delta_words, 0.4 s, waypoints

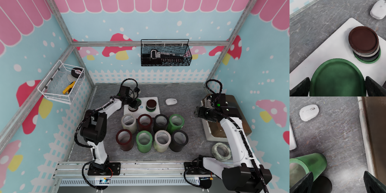R 361 671 387, -3 88 47, 97 15 -21, 81. L -71 770 569, 46 73 50, 74 -1 -67, 87. Camera 878, 0 78 63, 100 0 0

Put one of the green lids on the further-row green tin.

R right 16 down 4 near 49 tipnear 15 ccw 6 tipright 5 close 10 L right 38 up 58 near 34 tipnear 1 cw 2 tipleft 1 close 3
